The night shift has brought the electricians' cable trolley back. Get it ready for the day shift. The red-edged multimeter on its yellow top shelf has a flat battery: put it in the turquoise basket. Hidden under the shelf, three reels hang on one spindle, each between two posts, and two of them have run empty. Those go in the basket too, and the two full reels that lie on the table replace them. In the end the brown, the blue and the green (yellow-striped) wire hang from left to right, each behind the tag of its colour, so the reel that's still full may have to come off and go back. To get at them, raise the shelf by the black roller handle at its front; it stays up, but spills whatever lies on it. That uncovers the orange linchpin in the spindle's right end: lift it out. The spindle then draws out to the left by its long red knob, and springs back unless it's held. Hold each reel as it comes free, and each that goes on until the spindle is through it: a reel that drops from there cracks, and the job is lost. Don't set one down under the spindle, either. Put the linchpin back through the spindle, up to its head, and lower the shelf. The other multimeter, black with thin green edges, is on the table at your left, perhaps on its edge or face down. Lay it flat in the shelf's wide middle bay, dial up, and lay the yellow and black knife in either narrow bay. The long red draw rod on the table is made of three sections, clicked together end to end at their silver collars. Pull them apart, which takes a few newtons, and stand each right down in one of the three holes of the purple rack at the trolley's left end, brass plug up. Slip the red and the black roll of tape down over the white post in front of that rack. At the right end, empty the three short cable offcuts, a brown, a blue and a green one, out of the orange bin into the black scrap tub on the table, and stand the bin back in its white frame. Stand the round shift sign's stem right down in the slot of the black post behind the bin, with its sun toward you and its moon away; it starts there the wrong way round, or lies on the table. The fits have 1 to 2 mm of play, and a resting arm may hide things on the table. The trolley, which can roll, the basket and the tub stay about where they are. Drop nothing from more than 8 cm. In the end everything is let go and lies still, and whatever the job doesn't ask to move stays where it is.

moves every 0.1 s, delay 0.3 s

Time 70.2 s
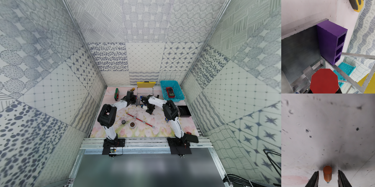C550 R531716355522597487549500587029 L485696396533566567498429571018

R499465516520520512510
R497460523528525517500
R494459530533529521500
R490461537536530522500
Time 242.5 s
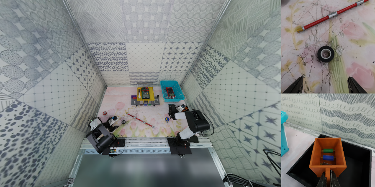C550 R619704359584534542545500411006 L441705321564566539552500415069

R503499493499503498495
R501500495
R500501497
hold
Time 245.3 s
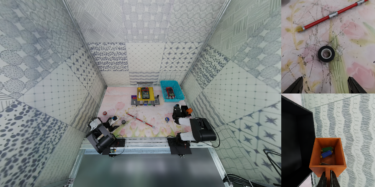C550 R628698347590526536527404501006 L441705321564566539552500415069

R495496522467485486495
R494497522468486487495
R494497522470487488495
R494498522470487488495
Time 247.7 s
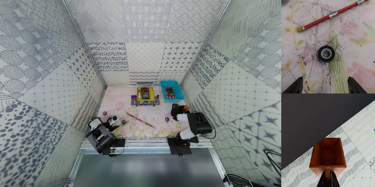C550 R627697357588526540482441579006 L441705321564566539552500415069

R505498489527509512495
R506496484536511516495
R506497480542513519495
R507499479544514520495
R505503481544514521495
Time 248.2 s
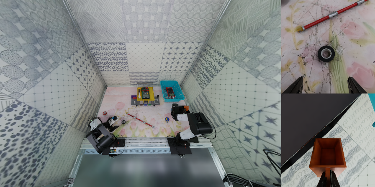C550 R627697357588526540491426567006 L441705321564566539552500415069

R504505481544514522495
R502507483545514522495
R500507485546514522495
R498511488546515523495
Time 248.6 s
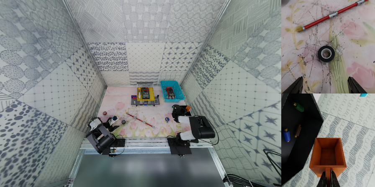C550 R627696353588526541514406530006 L441705321564566539552500415069

R497512490546515523495
R495513492546515523495
R495516494545516523495
R495515496544516523495
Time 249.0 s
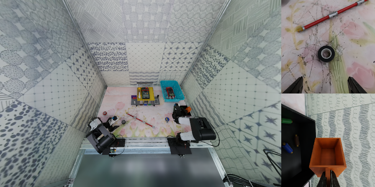C550 R627697351587527541535408485006 L441705321564566539552500415069

R495512499545517522495
R494506505546518522495
R493504508547519522495
R492500508547519522495
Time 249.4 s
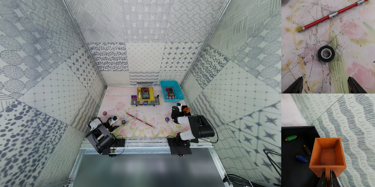C550 R624702352586530541550432446006 L441705321564566539552500415069

R491499505546519522495
R479476499535508519495
R468454494525498514495
R461434489515489509495
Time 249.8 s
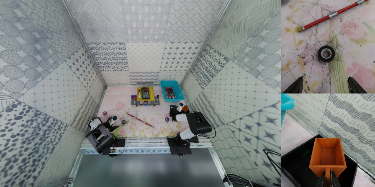C550 R621702357584532543552470420006 L441705321564566539552500415069

R460429488507484505495
R461436485498482501495
R460443484493479498495
R452456492491475497495
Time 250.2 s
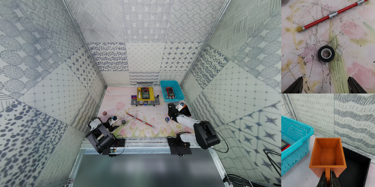C550 R606681360573529561562509422006 L441705321564566539552500415069

R444467500492470496495
R440499514493468495495
R439524525495468496495
R443544535498470497495
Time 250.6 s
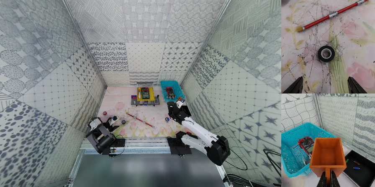C550 R588661359553529580581512442006 L441705321564566539552500415069

R444554540500471499495
R443551543504471503495
R441542545507471506495
R448532541510475508495
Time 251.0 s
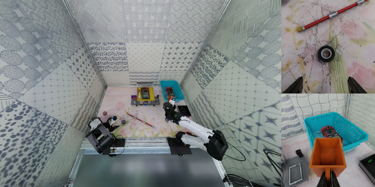C550 R570676367529536589595502468006 L441705321564566539552500415069

R454525535511478508495
R467517523511485507495
R477513515510490506495
R488501509509495506495
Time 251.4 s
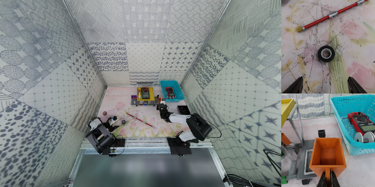C550 R556694378508539592600503491006 L441705321564566539552500415069

R494494505507497505495
R499491502505499504495
R501493500504499502495
R502496499
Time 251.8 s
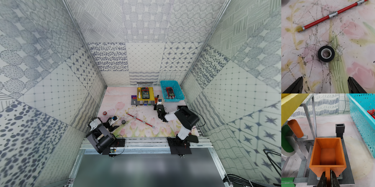C550 R548701383496534594600507501006 L441705321564566539552500415069

R502498499
R503500498
R503501499
R502501499
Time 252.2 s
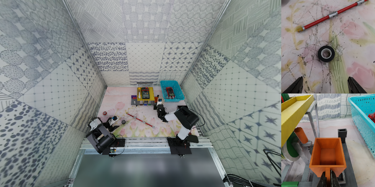C550 R548699383495531595600509502006 L441705321564566539552500415069

hold
hold
hold
hold
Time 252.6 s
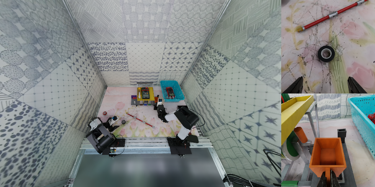C550 R548699383495530595600509503006 L441705321564566539552500415069

R502501500499501500495
R503502500499502501495
R503502500
R503502500
R503504500
R503507500
R503509500
R503511500
R502507500
R501503500
hold
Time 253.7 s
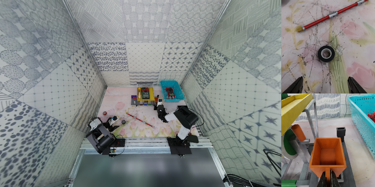C550 R549702383495531595600508502006 L441705321564566539552500415069

hold
hold
R501502500
R501502500
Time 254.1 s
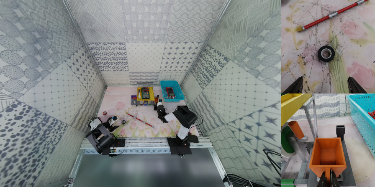C550 R549702383495531595600509502006 L441705321564566539552500415069

R501502500
hold
hold
hold
hold
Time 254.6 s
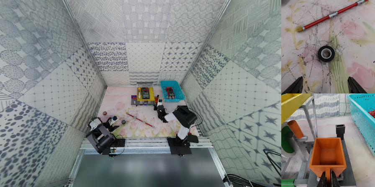C550 R549702383496531595600510501006 L441705321564566539552500415069

hold
hold
hold
R503501500499500499495
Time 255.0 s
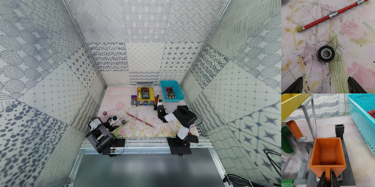C550 R549702383496531595600510501006 L441705321564566539552500415069

R506501500499501499495
R507503499
R507504499499501498495
R504506498499500496495
R501507498498500494495
R501507498498500494495
R499505499499500492495
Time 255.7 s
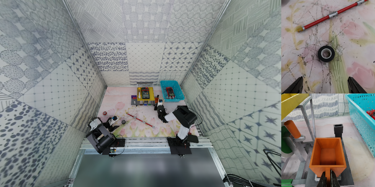C550 R550703383496531595599510501006 L441705321564566539552500415069

R498503500499500490495
R497501501500500490495
R497501501500500492495
R498500501500500494495
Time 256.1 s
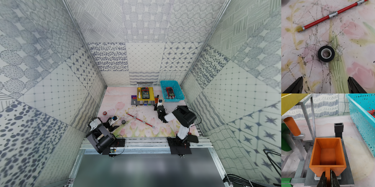C550 R550704382497531595600507501006 L441705321564566539552500415069

R498500501500500495495
R498500501499500496495
R498500501499500497495
R498500501
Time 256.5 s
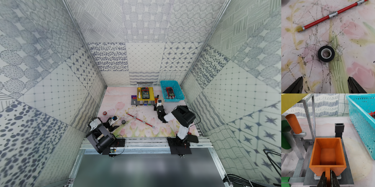C550 R549704382498531595600502501006 L441705321564566539552500415069

hold
hold
hold
hold
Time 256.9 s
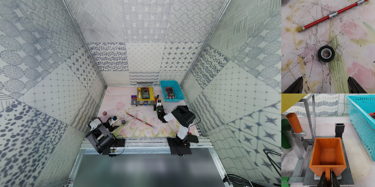C550 R549704383500531595600500500006 L441705321564566539552500415069

hold
R499500500500499500521
R499500500500499500521
R499500499500499500516
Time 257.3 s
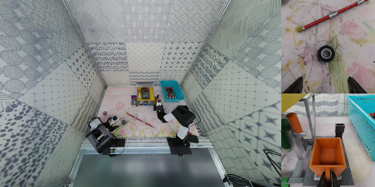C550 R549704383500531595600499500006 L441705321564566539552500415069

hold
hold
hold
R499496489 L507508504
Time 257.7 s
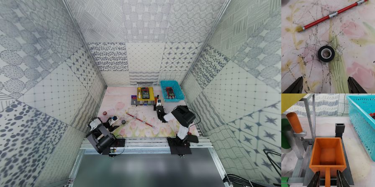C550 R549704383500531595600499500025 L441705321564566539552500415069

R499493478 L515515509500501500500
R500490470 L520521513
R504490471 L515519517
R507493477500503501500 L509515520503495500500
R509499486499504501500 L506510521504494500500
R509502492499504501500 L505508520505495499500
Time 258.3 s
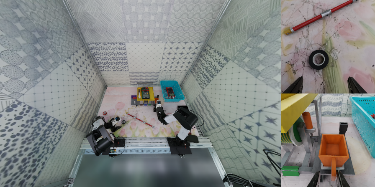C550 R547701375496531595600499505025 L448711321565568533547497412069

R509503496499504501500 L503504517505496499500
R508503496499504501500 L502502515504497499500
R507502497500504501500 L504502513503497498500
R507501497500503501500 L505503511503498498500
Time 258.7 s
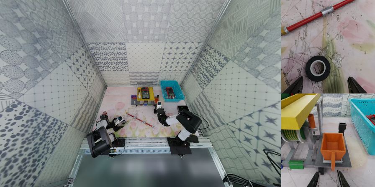C550 R547700373496531595600499504025 L450715324564569535550499413069

R505501498 L505504510502498498500
R503499499 L505504510503498498500
R502498500 L505503510503499498500
L503502509503499499500
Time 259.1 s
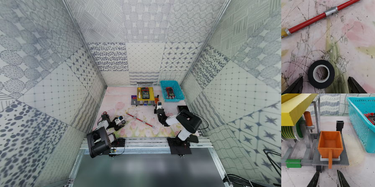C550 R548701372498532595600499502025 L451716326563568536551499414069

L501500508503499499500
L500499507
L501499505
L501499504
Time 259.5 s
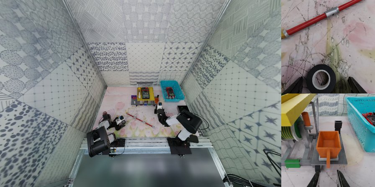C550 R549700372499531595600499501025 L452718327563568537551500414069

L501499504
L501499503
L501499502
L502499501
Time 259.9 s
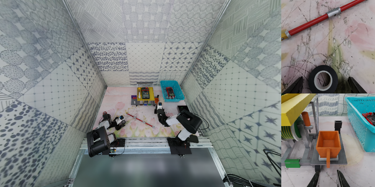C550 R549700372499531595600499501025 L452718328563568538552500414069

hold
hold
hold
hold
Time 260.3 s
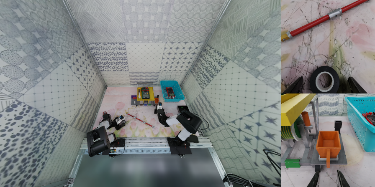C550 R549700372499531595600499501025 L453718328563567539552501414069

hold
L500500499499500500493
L500500500499500500493
L499500500499500500486
L499500501500500500486
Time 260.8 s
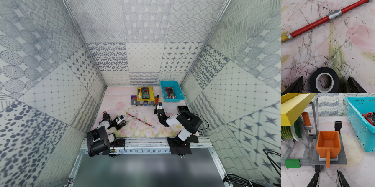C550 R549700372499531595600500501025 L453717328564567539552501414067

L499499501500500500486
L499499501501500500486
L499499501501500500486
L499499501501500500486
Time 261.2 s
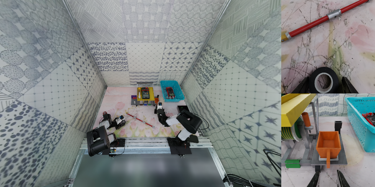C550 R549700372499531595600500501025 L453718328564567538552500414047

L500499501501500500486
L500499501501500500493
L500499501501500500493
L500487501501500500493
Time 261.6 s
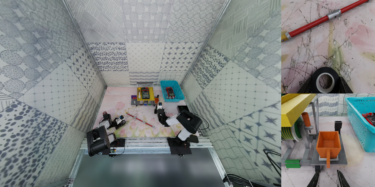C550 R549700372499531595600500501025 L453718328564567538552500414041

L500475501
L503464508500498500490
L507461512499495498490
L518469528495486494490
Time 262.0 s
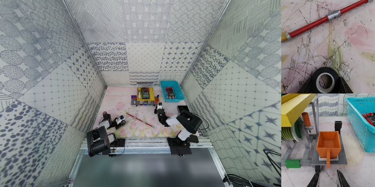C550 R549700372499531595600500501025 L453715329564566539552501414041

L524476544492478492490
L526478563492470491490
L521474580495462492490
L518470592498457492490
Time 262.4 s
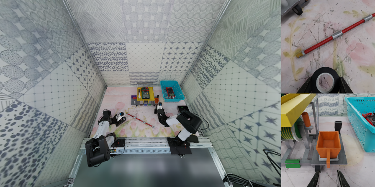C550 R549700372499531595600500501025 L459704334565564540553499415041

L517466596500455491490
L517464597502454490490
L517462596503455490490
L514468585504459491490
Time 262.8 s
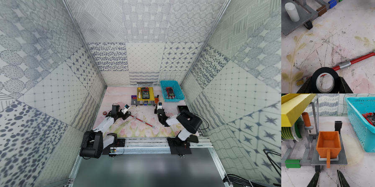C550 R549700372499531595600500501025 L469701350559566547570487430041

L511475574504463492490
L503494550505472494490
L499508532505480497490
L494507519505486498490
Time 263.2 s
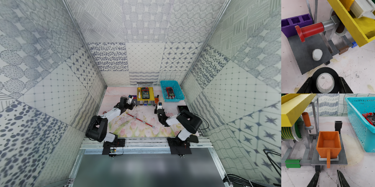C550 R549700372499531595600500502025 L480694377543564563589479460041

L494501514506489499490
L494496511506492500490
L495496510505493500490
L495497509505494501490
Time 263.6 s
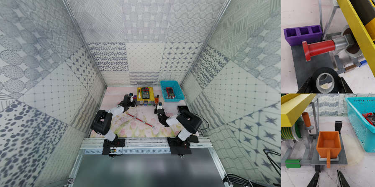C550 R549700372499531595600500502025 L481697382538563567593477470041

L495497509505494501490
L496498507504496501490
L498498505503497500490
L498498503
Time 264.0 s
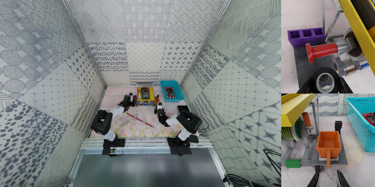C550 R549700372499531595600500502025 L480696384535562570594477473041

hold
hold
hold
hold
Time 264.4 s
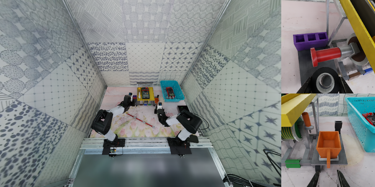C550 R549700372499531595600500502025 L479696385533560573594478475041

L501501499499500501490
L502502499499500502490
L502502499
L500502499
L499504500
L499506500
